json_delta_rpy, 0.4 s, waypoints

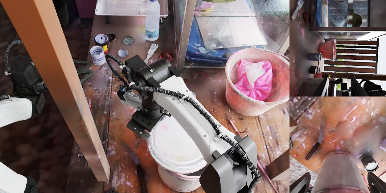R 280 8 171, 2 2 -100, 92 -40 1, 94. L 397 234 223, 64 -76 -6, 6 -3 100, 36. Camera -65 -57 865, 53 13 -84, 23 -97 0

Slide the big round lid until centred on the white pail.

{"right": {"position": {"x": -10.8, "y": -29.9, "z": 16.2}, "rotation": {"roll": -0.3, "pitch": -0.1, "yaw": -0.4}}}
